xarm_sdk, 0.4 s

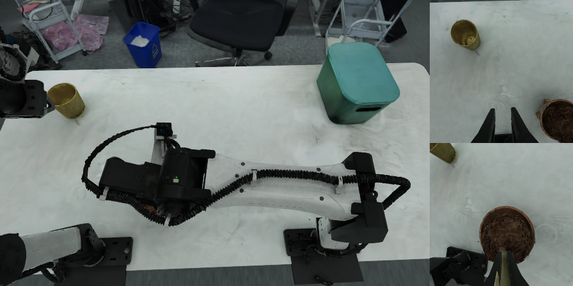R 135 104 211, 48 28 -83, 9 -96 -27, 6. L 274 343 295, 45 -3 -89, -3 -100 2, 19. Camera -59 -8 728, 46 -3 -89, -4 -100 1
right.set_servo_cartesian([135.2, 104.1, 210.9, -162.2, -29.3, -3.5])
right.set_gripper_position(57)
left.set_servo_cartesian([273.7, 342.9, 294.9, 179.0, -27.0, -1.3])
left.set_gripper_position(175)

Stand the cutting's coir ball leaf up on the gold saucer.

right.set_servo_cartesian([134.1, 106.1, 204.6, -159.8, -29.2, -4.7])
right.set_gripper_position(0)
left.set_servo_cartesian([273.5, 342.7, 294.9, 179.0, -27.0, -1.3])
left.set_gripper_position(185)
